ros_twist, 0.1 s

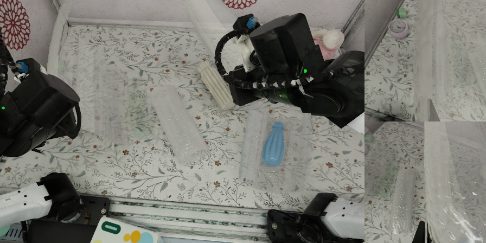R 244 -81 289, 65 37 -67, 48 -88 -2, 4. L 151 290 242, 67 17 -73, 30 -95 5, 5. Camera -121 3 692, 52 4 -85, 8 -100 0

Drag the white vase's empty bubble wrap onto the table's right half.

right_twist: {linear: {x: -0.027, y: -0.075, z: 0.010}, angular: {x: -0.04, y: -0.02, z: -0.06}}
right_gripper: {position: 0.000}
left_twist: {linear: {x: 0.000, y: 0.000, z: 0.000}, angular: {x: 0.00, y: 0.00, z: 0.00}}
left_gripper: {position: 0.000}
